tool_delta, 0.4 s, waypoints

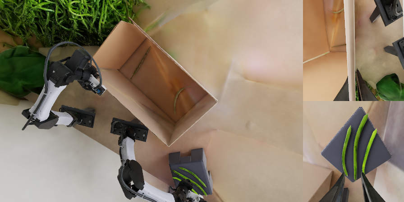R -7 1108 -567, 20 98 -5, -44 4 -90, 35. L -436 958 6, 20 97 -11, -68 6 -73, 8. Camera 1367, -18 98 -11, 98 18 0

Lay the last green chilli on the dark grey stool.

R513502456498508499501 L500487507500501499492
